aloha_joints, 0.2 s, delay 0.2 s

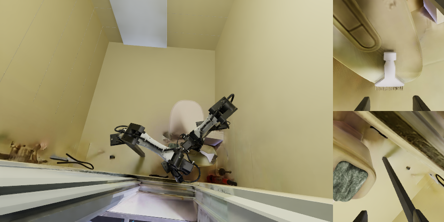R joints 54 114 92 -72 11 32, 236 -39 98, 11 -18 -98, 37 -90 21, 46. L joints -58 91 30 -36 -18 70, 134 193 -18, 21 26 -94, -77 64 0, 44. Camera 296 -63 1189, -36 5 -93, 15 99 0
[-1.020, 1.587, 0.528, -0.627, -0.320, 1.227, 0.47, 0.940, 1.992, 1.601, -1.262, 0.195, 0.559, 0.49]

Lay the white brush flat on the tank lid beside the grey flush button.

done
